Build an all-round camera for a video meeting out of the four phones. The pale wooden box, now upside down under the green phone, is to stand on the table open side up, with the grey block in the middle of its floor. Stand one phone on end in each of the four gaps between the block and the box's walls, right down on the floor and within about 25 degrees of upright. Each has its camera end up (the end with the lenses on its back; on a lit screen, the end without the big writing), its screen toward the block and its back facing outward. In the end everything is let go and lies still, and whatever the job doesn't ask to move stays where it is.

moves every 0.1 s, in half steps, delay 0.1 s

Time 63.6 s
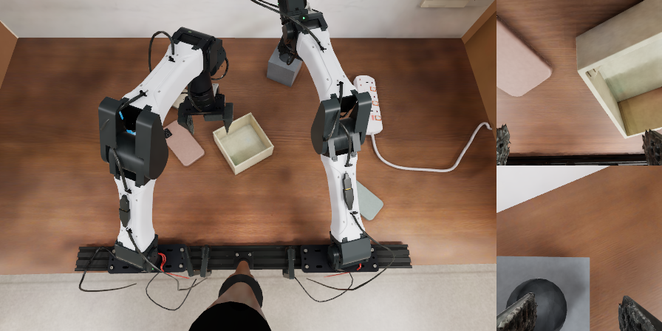C570 R544674408526582552589500455054 L476675338505596471600494499090

L457486538514558508500
L457486538513558509500
L458486536513558509500
L460488535510560510500
L461488538510558510500
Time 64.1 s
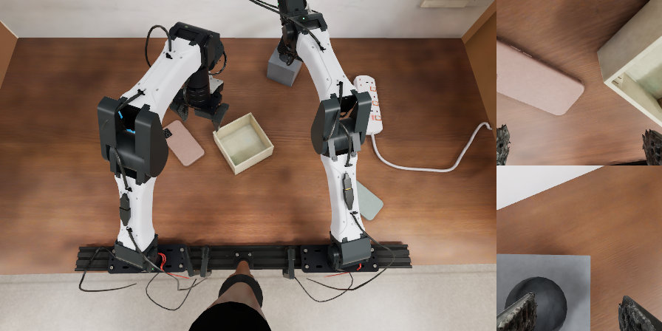C570 R544674407526582551590500456054 L470674343493597479592498461090

L462488541508558511500
L462490541508558511500
L462492541505558512500
L463492539505560512500
L465492543505560512500
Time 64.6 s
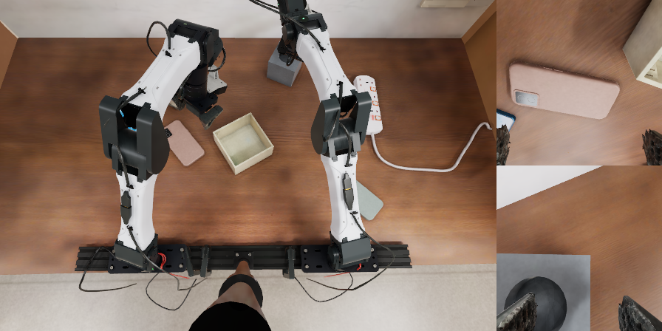C570 R544675407526582551590500456054 L464674348482597484572503431090

L465492543505558512500
L469494549505558512500
L469496549505558512500
L470496552504558514500
L469496549501558514500
